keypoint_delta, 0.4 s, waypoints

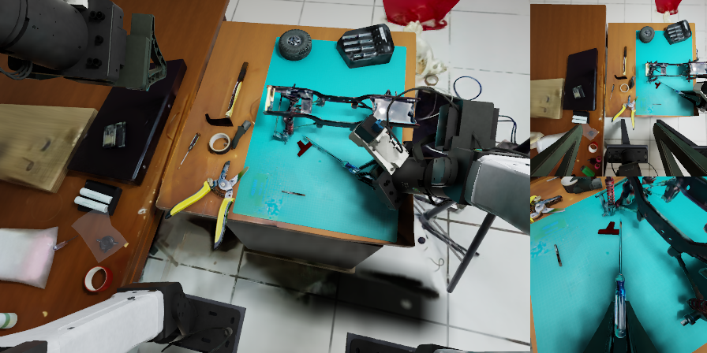R 129 544 229, -55 74 39, 65 8 76, 14. L -191 258 255, 8 89 45, 98 1 -19, 92. Camera 559, -9 92 39, 99 10 0

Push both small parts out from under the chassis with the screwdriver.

R512498513509510487485505471 L500500500
